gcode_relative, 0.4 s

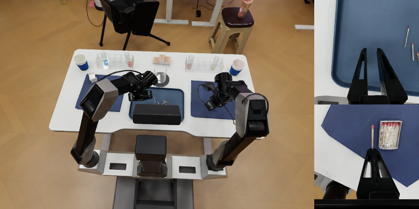R 266 -297 71, 18 12 -97, 58 -82 0, 1. L 306 72 63, 35 2 -94, 15 -99 4, 14. Camera -177 -21 909, 47 1 -88, 2 -100 1

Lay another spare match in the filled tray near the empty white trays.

T1 G91 G1 X0.0 Y1.2 Z-0.1 A0.0 B0.0 C0.2 S0.0
T2 G91 G1 X-8.6 Y-44.1 Z-1.1 A-0.4 B0.8 C3.4 S14.5
